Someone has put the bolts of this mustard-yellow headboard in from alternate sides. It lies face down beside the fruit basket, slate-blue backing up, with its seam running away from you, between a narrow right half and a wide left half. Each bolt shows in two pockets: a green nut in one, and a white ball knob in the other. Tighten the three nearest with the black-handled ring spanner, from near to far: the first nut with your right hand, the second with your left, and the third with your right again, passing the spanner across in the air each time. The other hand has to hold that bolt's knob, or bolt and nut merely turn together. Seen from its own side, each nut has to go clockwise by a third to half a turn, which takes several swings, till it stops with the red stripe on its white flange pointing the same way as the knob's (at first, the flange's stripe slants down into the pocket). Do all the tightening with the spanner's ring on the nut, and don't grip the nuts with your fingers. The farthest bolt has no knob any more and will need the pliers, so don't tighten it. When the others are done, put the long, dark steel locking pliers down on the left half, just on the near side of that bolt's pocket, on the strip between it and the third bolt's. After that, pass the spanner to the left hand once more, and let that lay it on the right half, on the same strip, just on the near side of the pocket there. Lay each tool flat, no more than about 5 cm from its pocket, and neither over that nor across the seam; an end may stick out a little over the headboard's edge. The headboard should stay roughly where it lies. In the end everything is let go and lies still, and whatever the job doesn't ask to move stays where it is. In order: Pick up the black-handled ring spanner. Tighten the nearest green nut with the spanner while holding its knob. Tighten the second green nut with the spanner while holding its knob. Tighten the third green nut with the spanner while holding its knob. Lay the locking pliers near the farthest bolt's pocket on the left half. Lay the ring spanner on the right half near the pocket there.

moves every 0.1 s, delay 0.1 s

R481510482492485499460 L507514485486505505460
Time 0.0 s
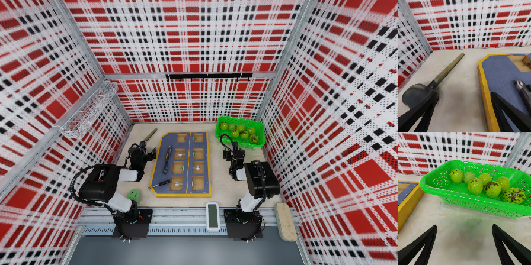C550 R560705382508535593600492495093 L407699382495532595600509503093

R462521463485470498460 L515528470471511509460
R447518443481458498470 L520522455465516513470
R439512434482451499490 L524511448463519515491
R436497435486449499495 L524501443464520517495
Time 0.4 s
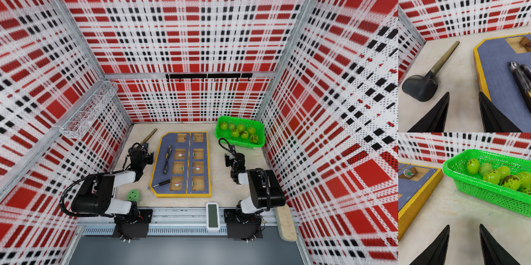C550 R548706371481547586596491526044 L412702373500553585598517490046

R435490437488449499500 L522498440463521518500
R439489435489450499500 L520495436462522520500
R442485436490452500500 L518492434461522522500
R445484436491453499500 L520495435460523523500
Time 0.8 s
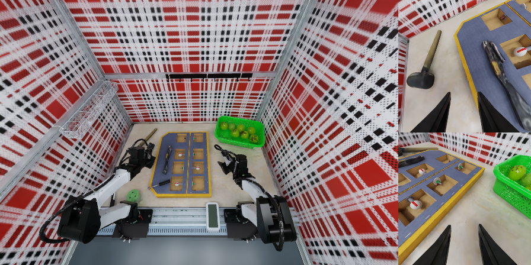C550 R532701355446552566574493567044 L421695360507575565589525462046

R447483436491453499500 L520498437459523524500
R449486439490455499500 L521502440460522524500
R451489443489456499500 L520502442462522524500
R458490455491464499500 L521502442464522522500
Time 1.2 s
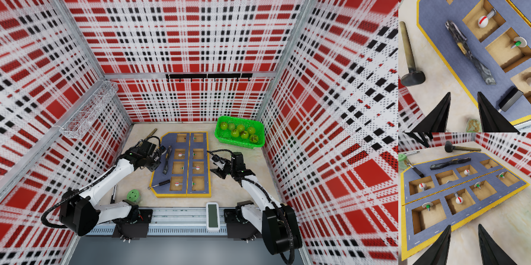C550 R517695342426556537543496590044 L432692348504592538572524435046

R465489467494472500500 L522501444465522520500
R481488482499485501500 L524505446466522520500
R491489493501494502500 L526508449466522519500
R498492497501498502500 L525509458472519515500
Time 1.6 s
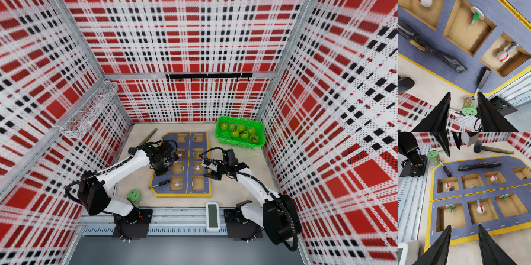C550 R508694335421559515519500598044 L444694335490599509549512414046

R498492497 L522508468478515512500
R498492497 L509502482488507506500
R498492497 L500497492495502502500
R498492497 L494494495
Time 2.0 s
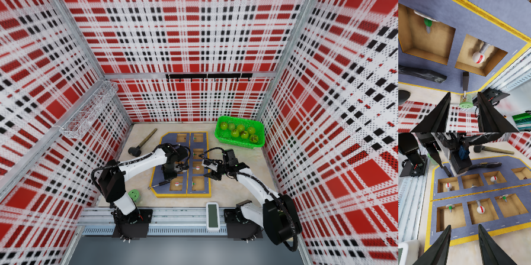C550 R508693334421559515519500598044 L453699328481598494534501406046

R498492497 L494494496
R498493498 L494494495
R498495498 L494494495
R498496499 L494494495
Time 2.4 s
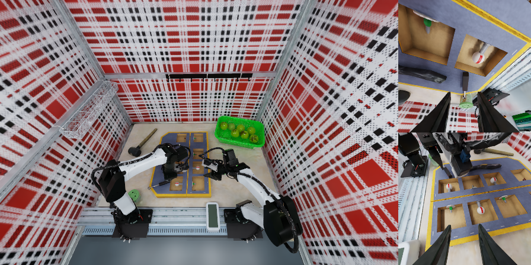C550 R507692334420558515518499598044 L453699328481598494535501406046

R499498499 L494494495
L494494495
L496494495
L498496496
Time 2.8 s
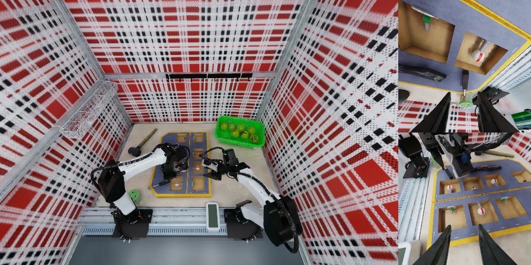C550 R507692334420558514517500598044 L452698327480598493535500406046

L499498498
hold
hold
L501499501
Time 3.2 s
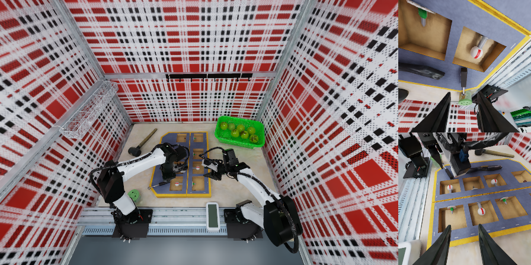C550 R507692334420558514517500598044 L451697327480598492535499406046

L501499501
L501500501
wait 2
L502508505504500498500
L503516510507500495500
L499528508506500495500
L494537505505500498500
L492539501501501501500
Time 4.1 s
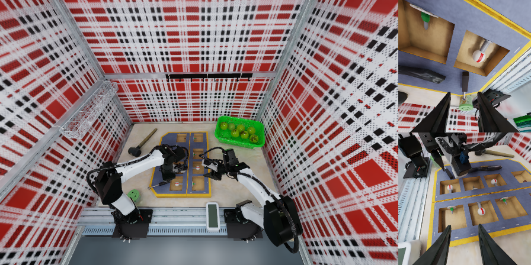C550 R507692334420558514517500598044 L451701327483598495535501406046

L491538499499501503500
L491532498498501504500
L490530496497500506500
L494519497498501504500
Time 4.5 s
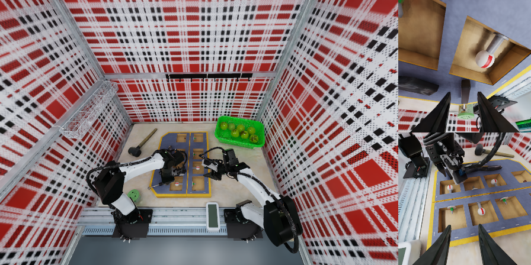C550 R507692334420558514517500598044 L448710326482598493535500406046

L498508498500501502500
L499504500
L499504500
L499504499
L499504500
L499504500
L499504500
L499504500
L498504500
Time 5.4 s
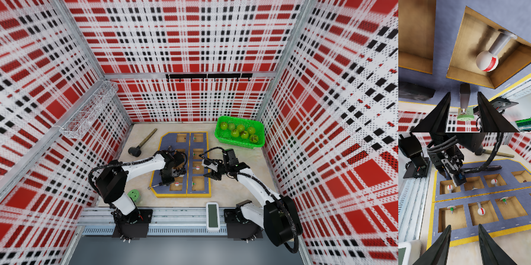C550 R507692334420558514517500598044 L448711326481598493535500406046

L498504499
L498503498
L498502499
L499502499
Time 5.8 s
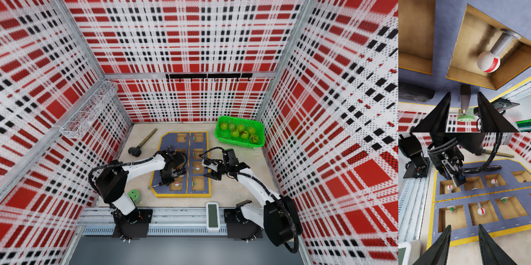C550 R507692334420558514517500598044 L447712326481598493535500406046

hold
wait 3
L500501500499500500460
L500501500499500500460
L500500500499500500475
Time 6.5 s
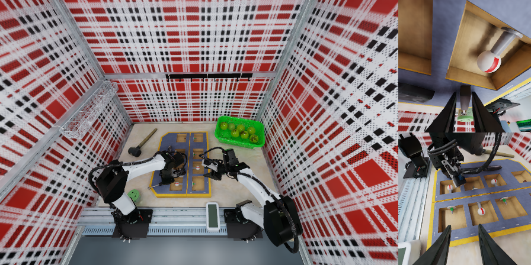C550 R507692334420558514517500598044 L447712325481598493535500406016

L500500500499499500485
L500500500500500500485
L500500500500500500485
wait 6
L499484495497499500490
L497468490495499499490
L514451495496497486490
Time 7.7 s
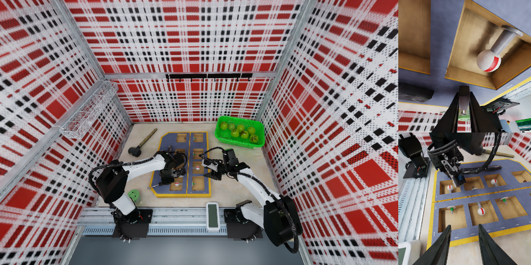C550 R507692334420558514517500598044 L447711325480598492535500406016

L532440501498495473490
L548436511502494458490
L557438518505494450490
L554445517505497448490
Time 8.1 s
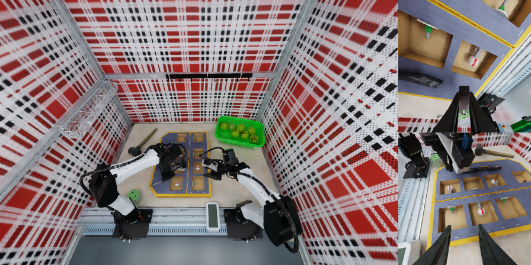C550 R507692334420558514517500598044 L457695328509599492540489409016

L553448518506499448490
L550443520510503447490
L547439521514506447490
R497498502500500501500 L541436520519510447490
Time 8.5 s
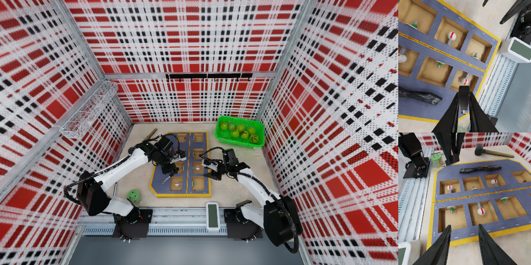C550 R507692334420558514517500598044 L468683334551586498536477410016

R494495505500500502500 L536433519524513446490
R481487506501497506500 L527437512529517448490
R468481506500495508500 L520440506533520449490
R453475502500490510500 L510449498537521453490
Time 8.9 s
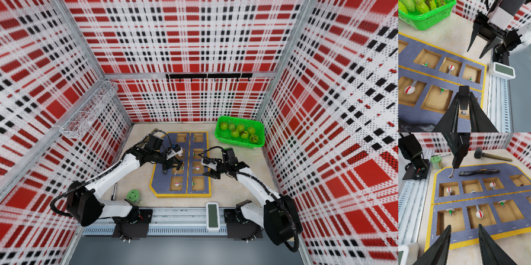C550 R504689335418556514516498599044 L473675338580560505522478405015

R444471500499487512500 L502456492540521456490
R450475499499488510500 L505475490532517465490
R460482498498490508500 L510490489524513473490
R480492497497494504500 L525490495514507483490
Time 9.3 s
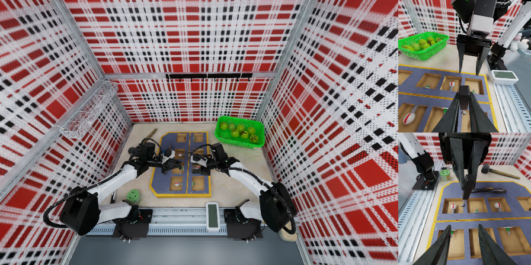C550 R487681336412548504502497600044 L473676336596527504505495400015

R495500496497498501500 L534487501508502491490
R501503496 L527480499507503494490
R501504496 L510480498506502495490
R501504496 L501478502507501495490
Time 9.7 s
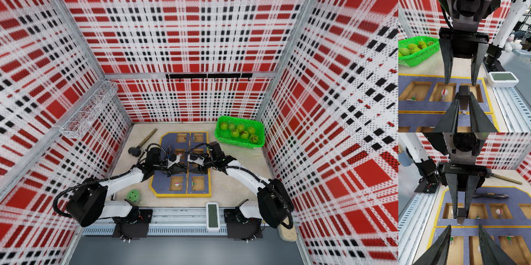C550 R485680336412547502501497600044 L481680333597525498500493400015

R501504496 L500478503507500495490
R501504496 L500478503507500495490
R501504496 L500478503507500495490
R501504496 L500478503507500495490
R501504496 L501478503507500495490
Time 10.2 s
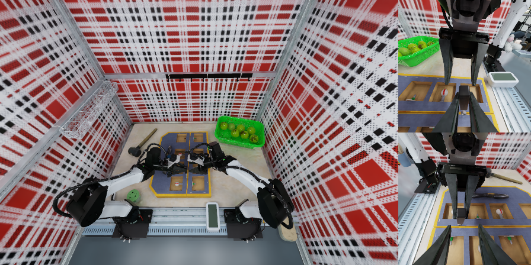C550 R485680336412547502501497600044 L481679333597525499500494400015

R501504496 L501480503507501495490
R501503496 L501484503505501496490
R501501498 L501490502503501497490
L501495499
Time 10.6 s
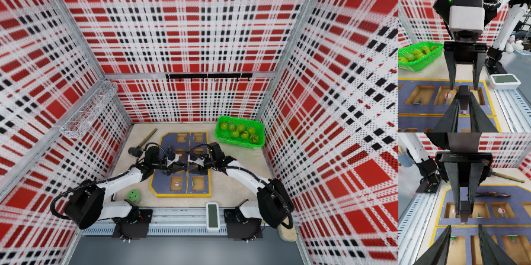C550 R485681335412547501501499600044 L481675334598522500501499400016

L501498498
L501499498
hold
hold
